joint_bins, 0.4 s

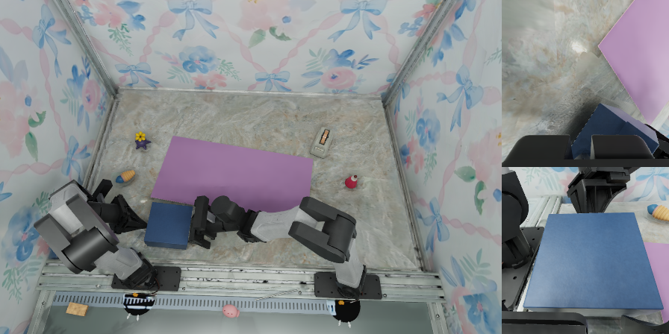R joints 67 115 56 33 -21 -9, 146 178 29, 0 91 -42, 100 -1 -2, 74. L joints 45 88 44 -65 35 14, 145 324 58, 22 -60 -77, 54 -59 61, 0. Camera -125 0 976, 47 0 -88, 4 -100 2

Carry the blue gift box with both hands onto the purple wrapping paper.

128 128 128 127 128 127 254 128 128 128 128 128 128 0
